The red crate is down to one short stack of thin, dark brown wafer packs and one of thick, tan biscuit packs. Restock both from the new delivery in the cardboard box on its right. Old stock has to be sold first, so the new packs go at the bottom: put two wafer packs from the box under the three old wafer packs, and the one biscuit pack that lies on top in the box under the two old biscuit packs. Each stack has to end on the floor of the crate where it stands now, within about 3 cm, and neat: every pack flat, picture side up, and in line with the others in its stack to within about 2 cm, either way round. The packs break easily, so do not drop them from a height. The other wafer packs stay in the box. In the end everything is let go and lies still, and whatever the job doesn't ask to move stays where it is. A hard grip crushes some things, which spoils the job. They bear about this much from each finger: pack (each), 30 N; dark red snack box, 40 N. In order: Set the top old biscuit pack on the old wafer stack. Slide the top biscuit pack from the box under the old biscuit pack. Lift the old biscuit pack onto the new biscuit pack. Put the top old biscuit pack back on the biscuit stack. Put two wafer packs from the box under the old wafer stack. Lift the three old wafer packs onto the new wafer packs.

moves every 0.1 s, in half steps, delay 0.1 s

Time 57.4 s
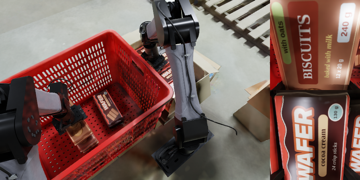C560 R526682388523596515560498420081 L432684310490599513578500563077

R500520504 L507532488
R500516504 L507532488
R500514504 L507528488494500499516
R500512504 L504516493497500498516
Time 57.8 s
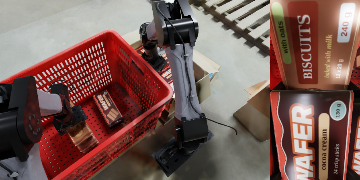C560 R525684388523596515560498420081 L433687309490599511578501563081

R500510504503500499495 L501506498500500500510
R501508503501500498495 L501504498
R501504503501500498493 L503490499
R502500501500500500493 L500478500
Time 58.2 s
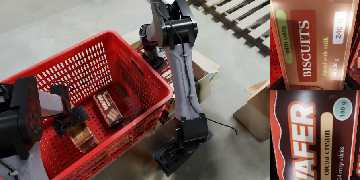C560 R525685389522596516560499420077 L432687310490599513578500563091

R502500501500500500495 L499456502
R502498501501500498495 L498436503
R502484501500500500506 L498412508
R502472501 L497390514
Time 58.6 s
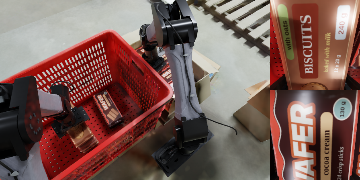C560 R525685389522596516560499420077 L433685309490599510578501563091

R502456501 L503386523
R502442501 L514392524500502500500
R502426501 L533422535498504499500
R502410501 L554446542497506498500
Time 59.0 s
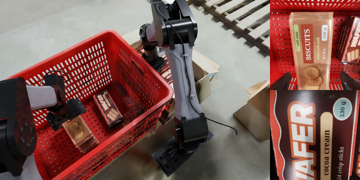C560 R525685388523596515560498420077 L433672314490599513579500561091

R501384503 L565466551497506498500
R499360513 L567482552496504500500
R496340523511500501500 L564500546492502498500
R496362528513500501500 L541508517489498499500
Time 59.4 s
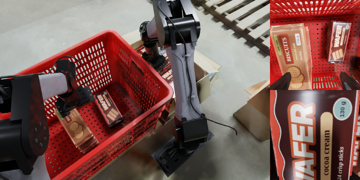C560 R526677385524597509560493420077 L444668326491598518583498555091

R495362529513500501500 L538508515488498500500
R497382526513500501500 L526502508490496501500
R496368523512500502500 L531500522493498500500
R497350526515500502500 L537502524493498500500
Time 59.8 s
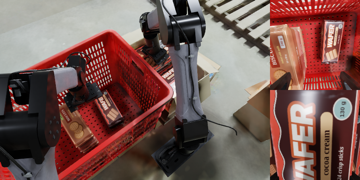C560 R526668385524597508560492420077 L449669330492598516584498554091

R495362529517500503500 L527502513492498502500
R495352529517502503500 L529504514492498502500
R496378523515502502500 L518502501492496502500
R499368518513502501500 L522506510492496502500
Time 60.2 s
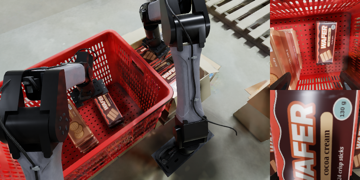C560 R526658387524597509560493420077 L453670335493598516585498553091

R498356515515500502500 L526512515492498502500
R498336515515500502500 L533518523494500503500
R499352518520502502500 L526514510494498503500
R498374515517502503500 L515506497491498504500
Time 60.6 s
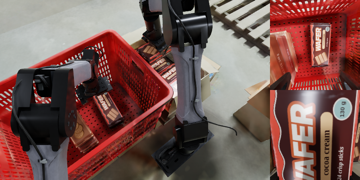C560 R525647388524597509560493420077 L458673339493598517586497551091

R501376505515502502500 L512516500491496504500
R500364504513500501500 L515530511494496503500
R500348507515500502500 L518542513494498503500
R500338509517502503500 L519560506493498505500
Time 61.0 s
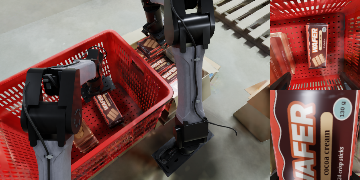C560 R525639389524597508560492420077 L460677341494599515586498550091

R501336503515502502500 L515570506495498504500
R501358494513502501500 L508578507
R501382489513500501500 L501576505500496504500
R504410484511500501500 L499552513504496505500
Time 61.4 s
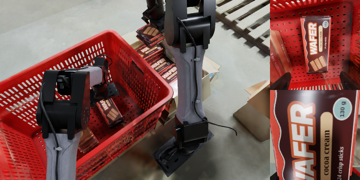C560 R525627391523597510560494420077 L462691339494599510587501549091

R502418488512500500500 L499538518507496504500
R500418496515500502500 L499530522509496505500
R499418502517500503500 L499530522507496504500
R500420504520500502500 L498532515504496505500
